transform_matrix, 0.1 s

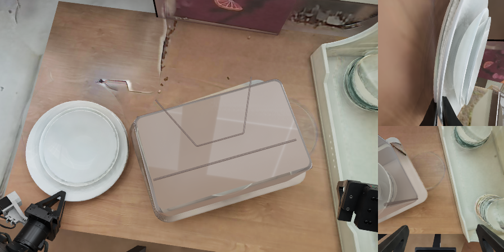R 276 -276 300, 46 1 -89, -2 -100 -3, 92. L 190 349 30, 84 -19 -51, 49 -16 86, 8. Camera 193 26 896, 25 4 -97, 14 -99 0
right matrix: 0.887 -0.019 0.462 0.276 -0.029 -0.999 0.015 -0.276 0.462 -0.027 -0.887 0.300; gripper: 0.092
left matrix: 0.245 0.492 0.835 0.190 0.969 -0.156 -0.192 0.349 0.035 0.857 -0.515 0.030; gripper: 0.008

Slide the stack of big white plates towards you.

right matrix: 0.886 -0.019 0.462 0.276 -0.029 -0.999 0.015 -0.276 0.462 -0.027 -0.886 0.300
left matrix: 0.277 0.497 0.822 0.178 0.961 -0.144 -0.237 0.335 0.001 0.856 -0.517 0.028; gripper: 0.003
